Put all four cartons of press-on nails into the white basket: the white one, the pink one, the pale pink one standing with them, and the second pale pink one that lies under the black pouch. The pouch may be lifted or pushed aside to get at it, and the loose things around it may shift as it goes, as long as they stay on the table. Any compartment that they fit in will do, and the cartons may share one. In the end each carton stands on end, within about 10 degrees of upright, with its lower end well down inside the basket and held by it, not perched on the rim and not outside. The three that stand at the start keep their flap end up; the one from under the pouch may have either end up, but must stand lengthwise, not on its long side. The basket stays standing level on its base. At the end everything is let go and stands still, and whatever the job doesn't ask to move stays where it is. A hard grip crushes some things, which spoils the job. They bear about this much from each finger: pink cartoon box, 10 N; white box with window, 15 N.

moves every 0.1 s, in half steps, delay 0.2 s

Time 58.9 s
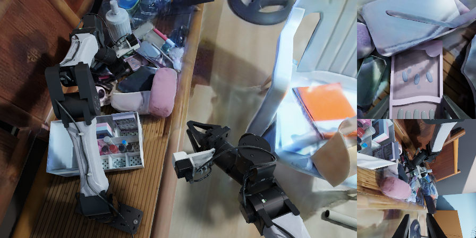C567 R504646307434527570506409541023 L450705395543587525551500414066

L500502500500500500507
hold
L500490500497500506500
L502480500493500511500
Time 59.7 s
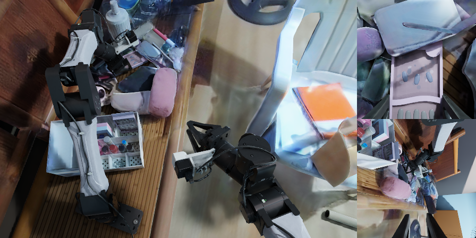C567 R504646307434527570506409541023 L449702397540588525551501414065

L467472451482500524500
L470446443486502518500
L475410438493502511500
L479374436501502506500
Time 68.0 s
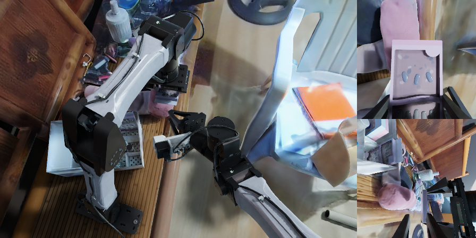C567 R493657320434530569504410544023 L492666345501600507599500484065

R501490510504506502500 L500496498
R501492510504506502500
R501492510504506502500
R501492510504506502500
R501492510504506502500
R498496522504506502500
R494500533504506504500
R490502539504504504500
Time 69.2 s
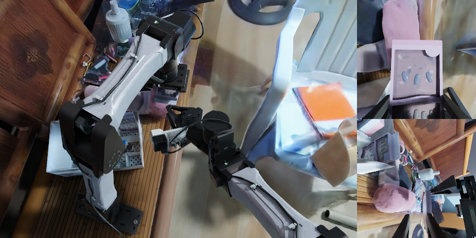C567 R491659326435530570505410543023 L492664345501600509599500484065

R500494520
R500498522
R501500524
R502498522
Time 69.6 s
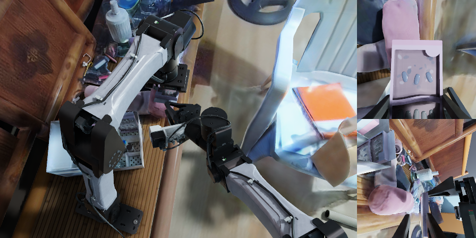C567 R490658327435529570505410543023 L492664345501600509599500484065

R502494516
R503494510
R505492508
R505492508
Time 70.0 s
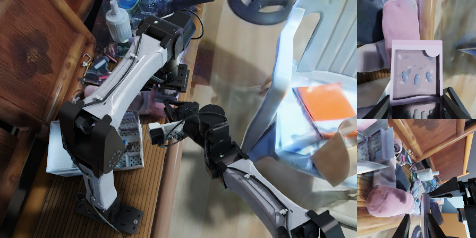C567 R489659329435529570505410543023 L492664345501600509599500484065

R505494508
R505494508
R505494508
R505494508
R505494508
R505496506
R503496506
R502498504
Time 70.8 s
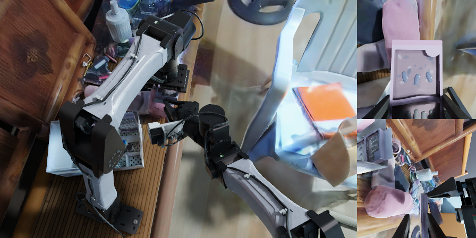C567 R489659330435528570506409542023 L492664345501600508599500484065

R502500504
R504498504
R504500504
R504500504
R502500504
R504500504
R504500504
R504500504
R504500504
R504500504
R504500504
R504500504
R502500502
R502500502500500500495
R502500502500500500495
R502500502500500500494
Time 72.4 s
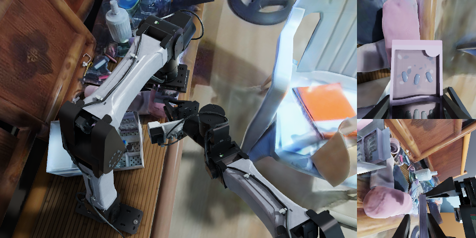C567 R489658330435528571507409541022 L492664345501600508599500484065

R502500502500500500494
R502500502500500500494
R502500502500500500495
R500498500500500500495
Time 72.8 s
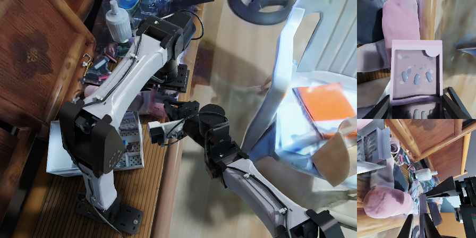C567 R489659330435528571507409542013 L492664345501600508599500484065

R500498500500500500495
R500498500500500500495
hold
hold
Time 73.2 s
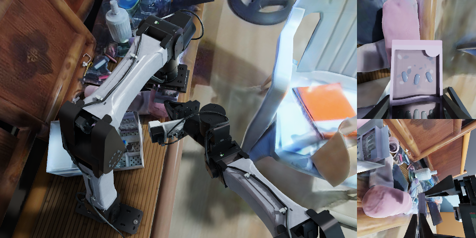C567 R489658331435527571507409541003 L492664345501600508599500484065

hold
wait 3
L500500500500500500522
L500500500500500500522
L500500500500500500513
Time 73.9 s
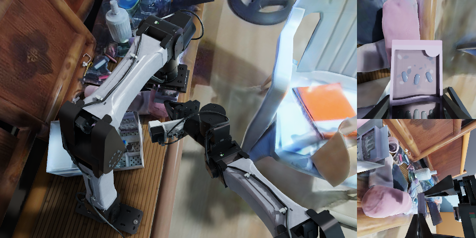C567 R489658331435527571507409541002 L492664345501600508599500484069

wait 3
L496474498508500495500
L491448495515500492500
L467438510519500490500
L445440528519500490500
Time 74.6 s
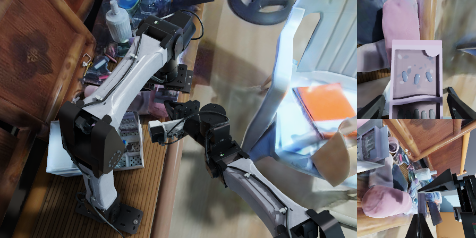C567 R489658331435527571507409541002 L491663345502599510599499484086

L443462534513500495500
L435486545508500497500
L437492547506504497500
L433492552508506497500
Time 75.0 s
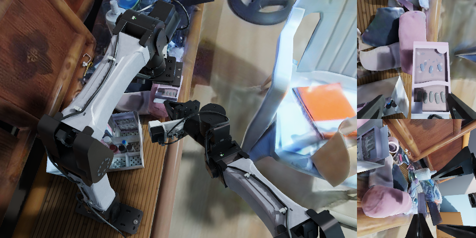C567 R489658331435527571507409541002 L484656347505598517599498487086

R493486495490496501500 L427492554508506495500
R487470489482494502500 L430492556510506495500
R483454488476490503500 L434492558511508495500
R480442480472488505500 L434494558511508495500
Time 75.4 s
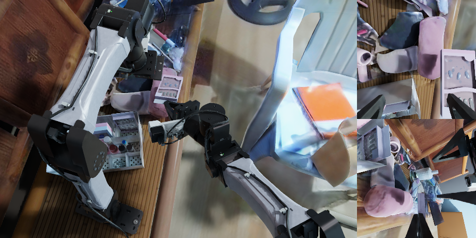C567 R489659331435530570506410544002 L471656352502598518599500490086

R479440472468484505500 L432494558511510495500
R478444464466484506500 L432496558511508493500
R476448460464482506500 L430500556511508495500
R475456454462482506500 L427504552511508495500
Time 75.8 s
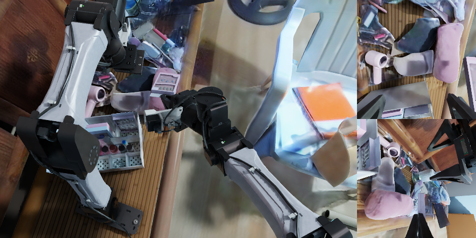C567 R487649332433538564506417555002 L456654356502598520600500491086

R475462454462482506500 L427502550511510495500
R471468453460480506500 L423500549514510496500
R465478454458480505500 L421500549514510496500
R461488454456480505500 L423500547514508496500
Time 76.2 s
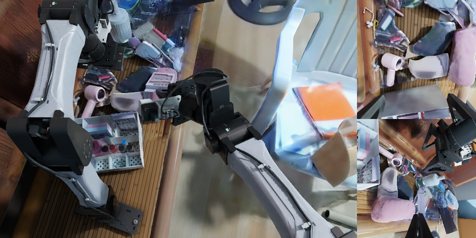C567 R485639329429543556506425566002 L443654359501598522600501492086

R450498445450478503500 L450500544514510496500
R443498438444476504500 L478500539512510497500
R436494431440474505500 L500500536510510495500
R436494427440474505500 L504502534510508495500
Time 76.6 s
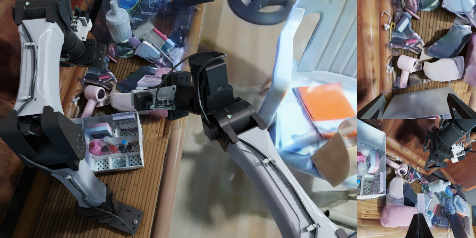C567 R480633327426548546504435576002 L433654360500597524600502492086

R453508435450480503500 L504502534510508495500
R457520438450482501500 L504502534510506495500
R459526442452482501500 L503502532507506493500
R454518451454482503500 L503502532507506493500
